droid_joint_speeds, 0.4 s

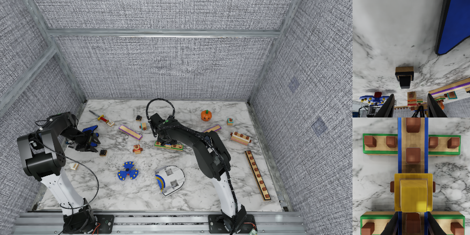R joints 41 124 98 -48 20 49, 397 -30 49, 41 -9 -91, -18 -98 1, 31. L joints 21 113 82 -66 26 -67, 342 352 60, 5 -45 -89, 100 -1 6, 44. Camera -128 -60 869, 64 -1 -77, 0 -100 1

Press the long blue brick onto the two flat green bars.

[0.00, 0.01, -0.01, 0.02, 0.00, 0.00, 1.00, 0.00, 0.00, 0.00, 0.00, 0.00, 0.00, 0.53]
